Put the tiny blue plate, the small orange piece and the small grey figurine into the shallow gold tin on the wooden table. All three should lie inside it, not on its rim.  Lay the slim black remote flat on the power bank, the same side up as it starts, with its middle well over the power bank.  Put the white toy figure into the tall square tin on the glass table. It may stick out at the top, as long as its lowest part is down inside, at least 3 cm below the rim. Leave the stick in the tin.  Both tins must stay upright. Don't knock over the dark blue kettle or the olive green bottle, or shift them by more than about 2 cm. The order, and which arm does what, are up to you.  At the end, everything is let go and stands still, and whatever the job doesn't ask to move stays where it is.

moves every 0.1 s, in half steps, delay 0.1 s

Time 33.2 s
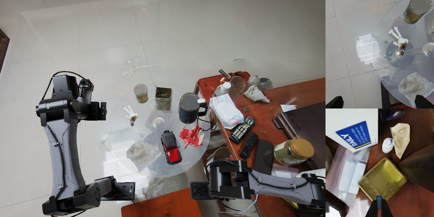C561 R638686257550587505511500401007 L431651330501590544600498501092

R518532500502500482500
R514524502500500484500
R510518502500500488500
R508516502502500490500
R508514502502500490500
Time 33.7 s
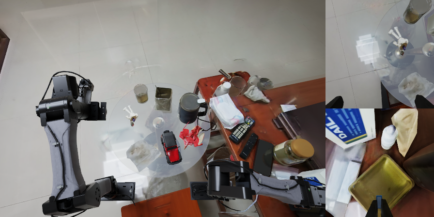C561 R638693257552585505510500401007 L431651330501590544600498501092

R508512502502500490500
R504512504502500492500
R502508504502500494500
R500510504
R498512504502500498500
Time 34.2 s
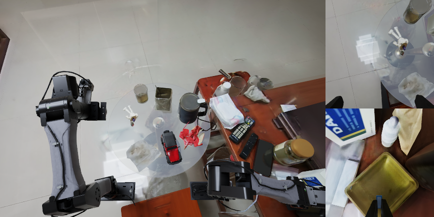C561 R638696257553585505510500401007 L431651330501590544600498501092

R498512504
R500506504
R502506504
R502504504
R502502502
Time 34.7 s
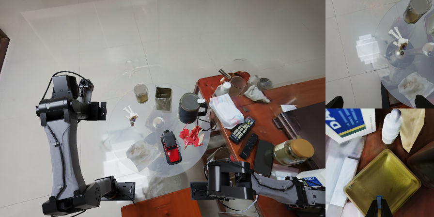C561 R637698257552585505510500401007 L431651330501590544600498501092

R502504502
hold
R504498502
R504494502
R502496502
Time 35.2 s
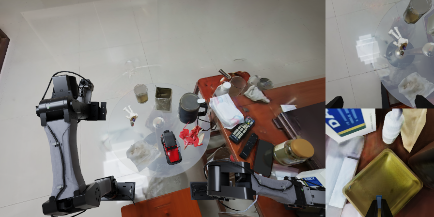C561 R638698258553585506511500401007 L431651330501590544600498501092

hold
hold
hold
hold
R498502500502500500514
R498500500502500500511
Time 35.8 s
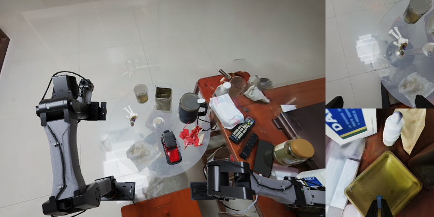C561 R638698258554584506511500401012 L431651330501590544600498501092

R498500500500500500506
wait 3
R500488498
R500476498
R484458492500498504500
R470442485502494506500
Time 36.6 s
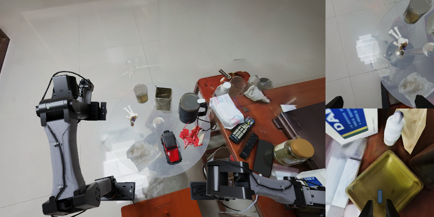C561 R637697258553584507511501401018 L431651330501590544600498501092

R453446467500490504512
R435464457500484504512
R435486465500482506507
R443494463500486504500
R453496457500490502500
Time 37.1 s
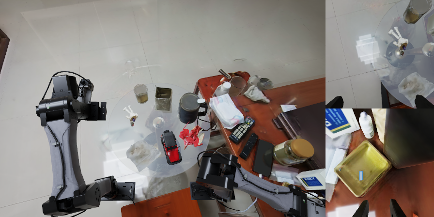C561 R629689247555583505509500400029 L431651330501590544600498501092

R455496445498498500500
R459502443498504500500
R467506451498508500500
R473510459500508500500
R477514467502508500500
